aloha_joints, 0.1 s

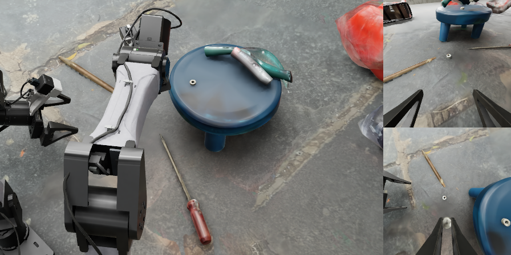R joints 35 114 102 -46 -17 -24, 382 163 162, 24 54 -81, 90 -44 -3, 15. L joints 55 93 37 -20 63 76, 264 294 58, 78 -42 -46, -48 -88 0, 92. Camera 13 -320 856, 43 38 -82, 66 -75 0
[0.960, 1.626, 0.648, -0.354, 1.095, 1.319, 1.00, 0.611, 1.986, 1.778, -0.800, -0.303, -0.411, 0.17]

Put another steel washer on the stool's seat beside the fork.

[0.960, 1.626, 0.648, -0.354, 1.095, 1.319, 1.00, 0.524, 1.941, 1.845, -0.820, -0.391, -0.499, 0.00]
